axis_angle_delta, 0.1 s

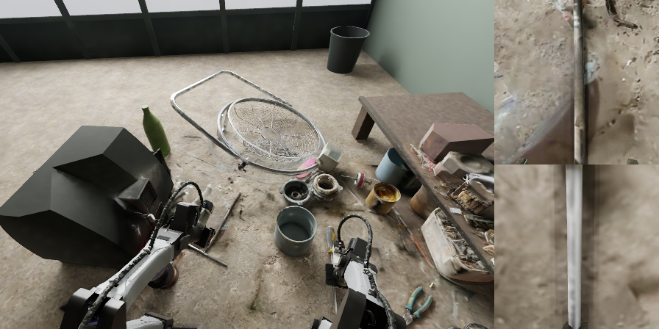R 190 -324 18, 19 -2 -98, -14 -99 0, 5. L 321 138 112, 53 -24 -81, -42 -91 0, 57. Camera -64 -39 884, 68 3 -73, 3 -100 -2

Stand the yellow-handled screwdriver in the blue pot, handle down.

right position: 1.7 -0.7 4.5; rotation: -0.45 -0.73 0.51 3.5; gripper: 0.0
left position: 0.0 0.0 0.0; gripper: 5.6
